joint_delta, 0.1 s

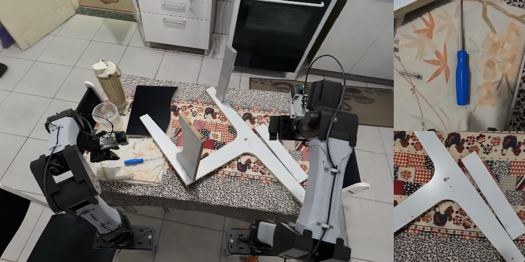R joints -12 78 99 -83 -6 -11, 282 -271 309, 48 1 -88, 2 -100 0, 92. L joints 30 99 72 -73 29 109, 273 295 104, 11 -49 -86, -97 -23 0, 40. Camera -86 -3 891, 52 0 -86, 4 -100 2

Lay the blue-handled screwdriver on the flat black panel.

L498499492505501497501
